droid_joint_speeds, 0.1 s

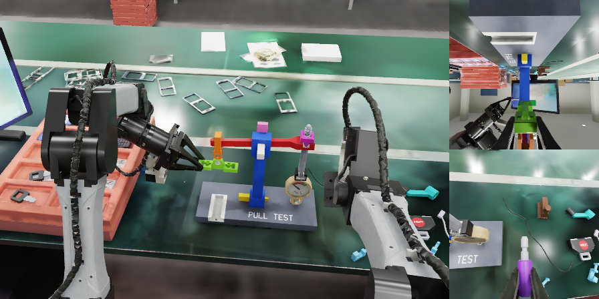R joints -4 59 38 -21 5 -6, 314 -234 165, 74 -13 -66, -5 -99 13, 13. L joints 3 120 93 -70 59 -82, 386 80 137, -1 -86 -51, 100 -1 -1, 24. Camera -262 -45 730, 76 8 -64, 10 -99 0

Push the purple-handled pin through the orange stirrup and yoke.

[0.14, -0.17, 0.06, -0.07, 0.06, 0.04, 1.00, 0.01, -0.01, -0.04, 0.01, 0.00, 0.01, 1.00]
